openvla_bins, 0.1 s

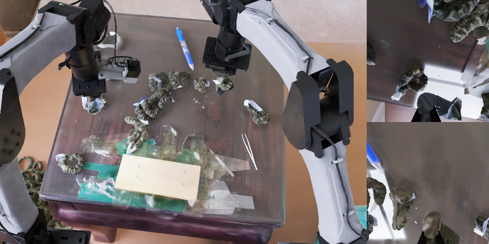R 94 -120 901, -5 39 92, 98 19 -3, 7. L -208 -69 876, -1 45 89, 18 88 -44, 8. Camera 843, 0 -44 -90

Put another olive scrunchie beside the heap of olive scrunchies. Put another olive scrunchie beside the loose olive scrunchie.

139 126 131 128 124 120 8 123 137 126 129 128 128 8
